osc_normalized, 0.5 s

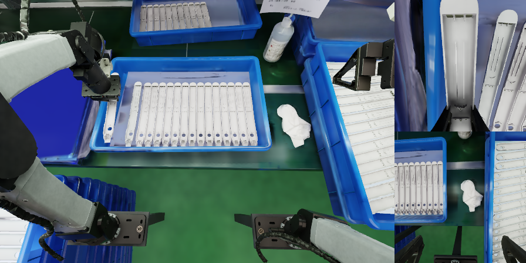R 270 -291 331, 45 2 -89, -1 -100 -3, 93. L 385 298 90, 14 10 -98, 12 -99 -8, 25. Camera 55 3 588, 39 1 -92, 2 -100 -1

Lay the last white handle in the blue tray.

[0.000, 0.000, 0.000, 0.000, 0.000, 0.000, -1.00, 0.010, -0.030, -0.091, 0.009, 0.000, -0.077, 0.69]
